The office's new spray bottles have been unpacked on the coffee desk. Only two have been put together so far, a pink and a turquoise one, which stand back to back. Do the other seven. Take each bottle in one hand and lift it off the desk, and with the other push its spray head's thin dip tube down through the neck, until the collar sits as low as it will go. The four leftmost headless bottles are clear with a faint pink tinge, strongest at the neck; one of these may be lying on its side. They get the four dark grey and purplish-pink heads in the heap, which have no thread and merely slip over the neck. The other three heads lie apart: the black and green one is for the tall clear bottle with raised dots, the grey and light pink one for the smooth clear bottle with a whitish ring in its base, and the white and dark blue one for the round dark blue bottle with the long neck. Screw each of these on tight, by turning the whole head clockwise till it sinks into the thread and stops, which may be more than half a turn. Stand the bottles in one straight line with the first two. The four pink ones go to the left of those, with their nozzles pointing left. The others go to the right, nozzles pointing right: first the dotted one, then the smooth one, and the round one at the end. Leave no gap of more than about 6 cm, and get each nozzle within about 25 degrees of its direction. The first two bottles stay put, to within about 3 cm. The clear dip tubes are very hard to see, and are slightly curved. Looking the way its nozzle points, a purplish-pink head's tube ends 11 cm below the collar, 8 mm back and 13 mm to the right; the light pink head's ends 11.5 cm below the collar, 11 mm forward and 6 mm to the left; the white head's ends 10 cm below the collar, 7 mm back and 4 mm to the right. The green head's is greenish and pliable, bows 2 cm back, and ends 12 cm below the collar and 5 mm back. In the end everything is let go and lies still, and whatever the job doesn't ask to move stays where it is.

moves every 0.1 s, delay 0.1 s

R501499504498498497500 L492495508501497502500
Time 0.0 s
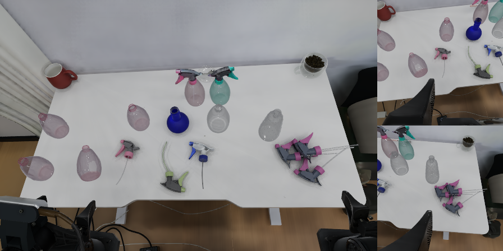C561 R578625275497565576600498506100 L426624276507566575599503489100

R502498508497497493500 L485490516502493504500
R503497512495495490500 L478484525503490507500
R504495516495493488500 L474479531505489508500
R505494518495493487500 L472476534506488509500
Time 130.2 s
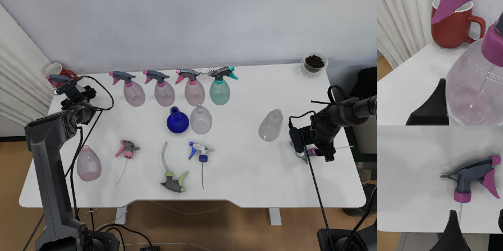C561 R589691327521598506491496600050 L363698400446547570579499561075

L499501500500500500519
L500501499500500500515
hold
L508492489
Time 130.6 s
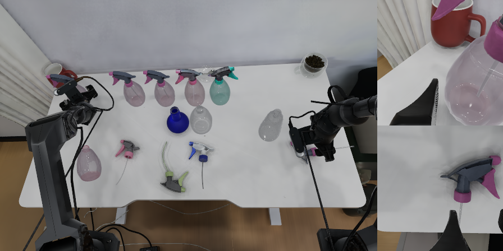C561 R589691327521598506491496600050 L363699400446547570579499561092

L516486479
L523479474500500499507
L527472476501501498507
L525473484502502498500
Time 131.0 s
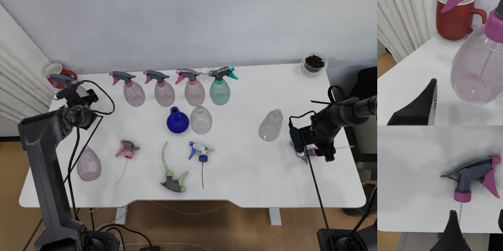C561 R589691327521598506491496600050 L366696392446549568579501561097

L526478493499506493500
L528483498495509488500
L530492498490511484500
L529498496487512482500
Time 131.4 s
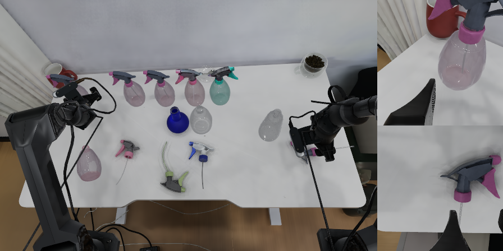C561 R589691327521598506491496600050 L375690389455555570583496556098

L526504490484511482500
L522507483482510483500
L520505480481510485500
L520501479481510485500
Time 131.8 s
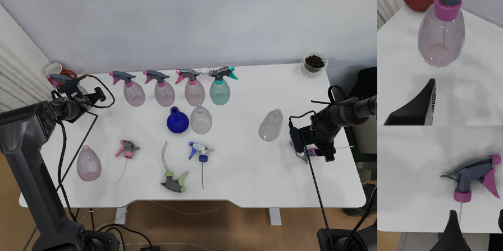C561 R589691327521598506491496600050 L383692385476574562588490546098

L520497477481510485500
L520496474481510486500
L517495468480509487500
L515494464479508488500
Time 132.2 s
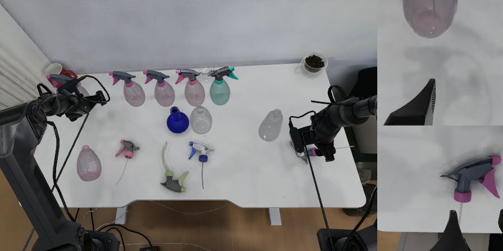C561 R589691327521598506491496600050 L389692377495589546590485540098

L510493459478506490500
L506492455477504491500
L502490453476503492500
L500489452476502494500
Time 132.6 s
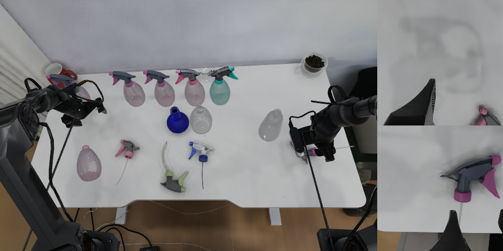C561 R589691327521598506491496600050 L392691364507597522592485536098

L499490464483501496500
L498489465483500497500
L497488462482499497500
L498489466484499497500
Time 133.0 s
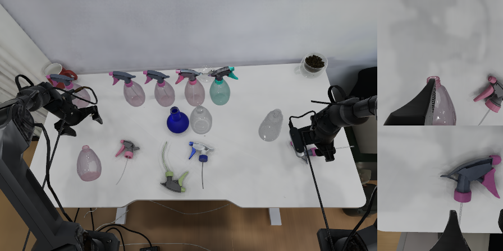C561 R589691327521598506491496600050 L390689352511599501592489537098

L496488464483499498500
L496488465483499499500
L497488466484499499500
L498491476488499499500
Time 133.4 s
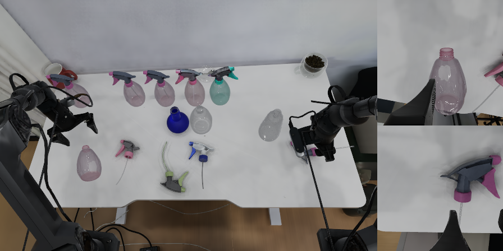C561 R589691327521598506491496600050 L388686341512598483592495538098

L499493480490499499500
L500495481491499499500
L501496480491499499500
L502497482492499498500
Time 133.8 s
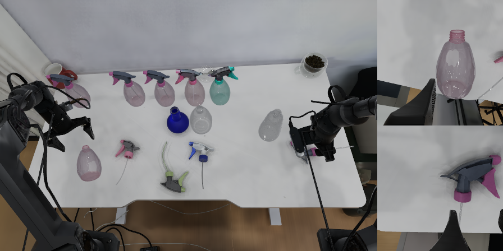C561 R589691327521598506491496600050 L387685335512596474592499538098

L502498483492499498500
L503499483492498498500
L503500483492498498500
L503501486494499499500
